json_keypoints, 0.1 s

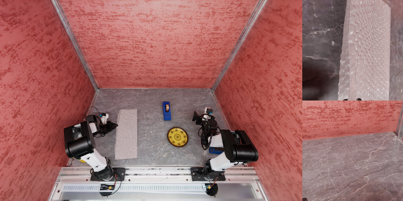R 378 -333 124, 98 -10 -19, -11 -99 -4, 94. L 319 311 36, 51 -60 -61, 8 -67 73, 8. Camera -117 54 887, 63 -1 -78, 0 -100 1
{"right": {"points": [261.1, -321.1, 146.6, 384.5, -276.1, 126.2, 372.2, -389.7, 121.5]}, "left": {"points": [256.9, 383.4, 109.0, 319.8, 301.5, 46.2, 317.5, 320.7, 25.3]}}

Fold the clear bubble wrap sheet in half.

{"right": {"points": [261.1, -321.1, 146.6, 384.5, -276.1, 126.4, 372.2, -389.7, 121.6]}, "left": {"points": [254.6, 382.6, 109.7, 317.9, 294.0, 55.1, 315.2, 320.8, 24.0]}}
